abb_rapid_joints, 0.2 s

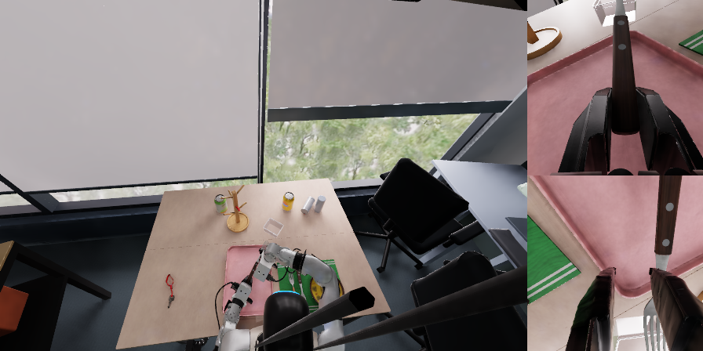R joints -110 -25 88 18 12 0 69, 295 61 108, 10 19 -98, 38 90 21, 25. L joints 24 22 -4 -44 -1 21 -11, 240 125 61, 91 -31 -26, -37 -90 -21, 16. Camera -44 72 1007, 70 1 -71, 5 -100 3
T_ROB_R: MoveAbsJ [-109.6,-25.0,87.9,17.9,11.7,0.1,68.5], vmax, fine, tool0;
T_ROB_R: g_MoveTo 25.4;
T_ROB_L: MoveAbsJ [23.5,21.6,-4.0,-44.0,-0.9,20.6,-10.7], vmax, fine, tool0;
T_ROB_L: g_MoveTo 15.7;

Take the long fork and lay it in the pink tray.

T_ROB_R: MoveAbsJ [-107.6,-31.7,89.1,11.0,11.2,-8.0,69.6], vmax, fine, tool0;
T_ROB_R: g_MoveTo 25.6;
T_ROB_L: MoveAbsJ [27.0,19.3,-1.0,-45.6,-3.4,21.6,-9.1], vmax, fine, tool0;
T_ROB_L: g_MoveTo 0.0;
